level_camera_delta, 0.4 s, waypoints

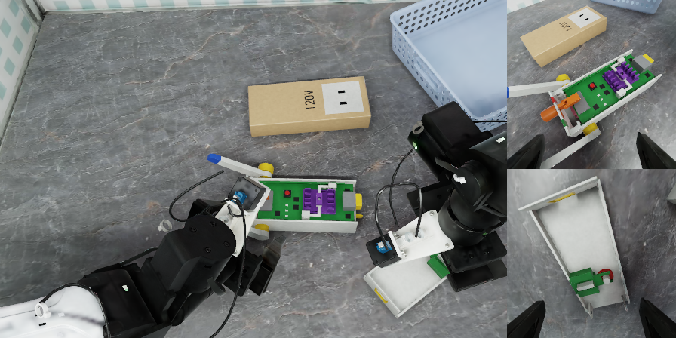R 201 647 214, 0 100 0, -29 0 96, 91. L -59 625 243, 44 60 67, 81 6 -58, 87. Camera 713, -8 88 47, 100 9 0

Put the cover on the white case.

R495506502499466499502 L511467514509496486501
